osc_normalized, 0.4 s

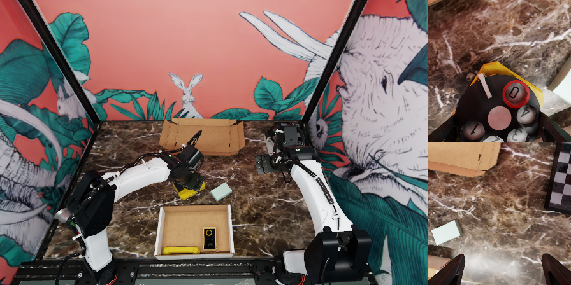R 330 -270 193, 49 8 -87, 17 -99 0, 83. L 327 33 70, 32 -14 -94, -40 -91 0, 89. Camera -126 -58 870, 64 -1 -77, -1 -100 0

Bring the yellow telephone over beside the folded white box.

[0.000, 0.000, 0.000, 0.000, 0.000, 0.000, -0.72, 0.004, 0.000, -0.084, -0.003, 0.006, 0.002, -0.45]
